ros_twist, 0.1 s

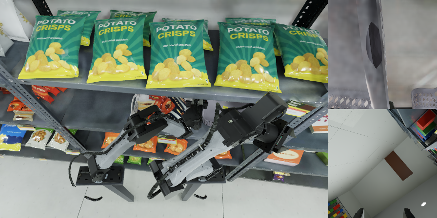R 10 -438 358, -11 -87 -47, 64 -43 63, 39. L 361 -231 187, 97 -15 19, -16 -99 5, 3. Camera -197 -61 865, 55 0 -84, -1 -100 -1

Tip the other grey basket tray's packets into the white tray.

right_twist: {linear: {x: 0.000, y: 0.000, z: 0.000}, angular: {x: 0.00, y: 0.00, z: 0.00}}
right_gripper: {position: 0.040}
left_twist: {linear: {x: 0.001, y: 0.003, z: 0.003}, angular: {x: 0.00, y: 0.00, z: 0.00}}
left_gripper: {position: 0.000}
